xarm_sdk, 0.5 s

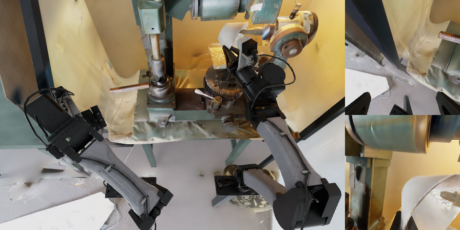R 343 -135 421, 87 43 23, 40 -90 18, 6. L 138 334 322, 61 33 -72, 47 -88 0, 92. Camera -155 38 823, 53 1 -85, -1 -100 -2
right.set_servo_cartesian([343.3, -135.4, 421.2, 37.2, -73.1, 168.2])
right.set_gripper_position(58)
left.set_servo_cartesian([138.1, 333.9, 322.3, -179.7, -44.3, 28.1])
left.set_gripper_position(850)

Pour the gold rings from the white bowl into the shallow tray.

right.set_servo_cartesian([345.0, -138.9, 405.6, 91.3, -63.0, 115.6])
right.set_gripper_position(43)
left.set_servo_cartesian([137.9, 333.8, 322.5, -179.6, -44.3, 28.1])
